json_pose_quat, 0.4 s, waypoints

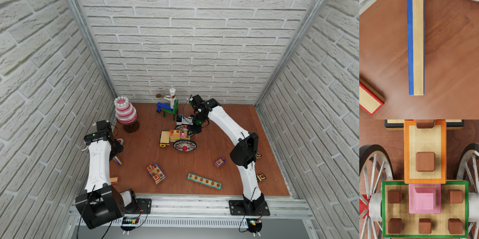R 370 7 163, -1 40 -92, 100 -4 -3, 39. L 215 409 160, 15 21 -97, 77 -64 -1, 40. Camera -115 67 889, 62 0 -79, 1 -100 1
{"right": {"position": [0.370, 0.007, 0.163], "rotation": [0.152, -0.707, -0.677, -0.137], "gripper": 0.039}, "left": {"position": [0.215, 0.409, 0.160], "rotation": [0.061, -0.897, -0.422, -0.114], "gripper": 0.040}}

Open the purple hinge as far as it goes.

{"right": {"position": [0.373, 0.013, 0.177], "rotation": [0.162, -0.699, -0.678, -0.162]}}
